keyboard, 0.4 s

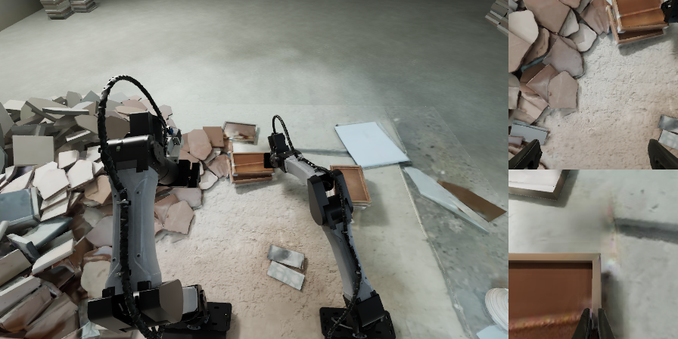R 64 787 702, -16 74 65, 99 12 12, 8. L -208 506 387, 5 89 46, 100 -3 -5, 93. Camera 824, -1 77 64, 100 2 0

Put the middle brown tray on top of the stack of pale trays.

R> f1 s1 x8
